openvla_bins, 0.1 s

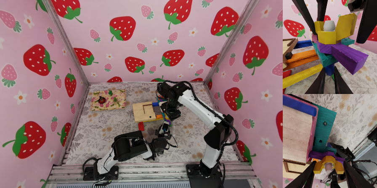R 167 138 773, -1 65 76, 48 67 -56, 68. L 162 198 836, 33 -73 60, 94 26 -21, 21. Camera 893, 0 -63 -78

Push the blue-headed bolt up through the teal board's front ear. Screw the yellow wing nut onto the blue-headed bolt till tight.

128 128 128 128 128 128 194 128 128 128 128 128 128 0
